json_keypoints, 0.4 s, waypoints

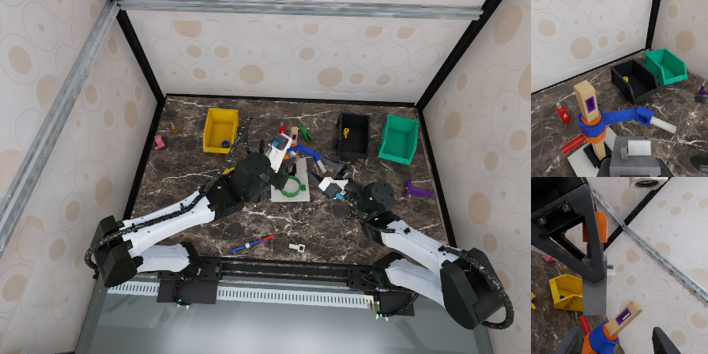R 255 -68 281, 55 82 17, 53 -50 69, 51. L 267 11 293, 74 -58 -33, -61 -79 4, 28. Camera -156 48 978, 46 3 -89, 5 -100 0
{"right": {"points": [188.7, -166.3, 260.9, 236.1, -50.6, 256.5, 273.4, -85.6, 305.2]}, "left": {"points": [178.1, 80.8, 333.1, 252.4, -8.3, 294.2, 281.5, 29.7, 292.3]}}

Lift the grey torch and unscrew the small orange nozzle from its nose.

{"right": {"points": [208.8, -154.3, 239.9, 243.1, -34.0, 234.9, 286.2, -65.4, 282.1]}, "left": {"points": [178.1, 81.0, 332.7, 260.7, 3.0, 292.9, 272.9, 18.8, 292.1]}}
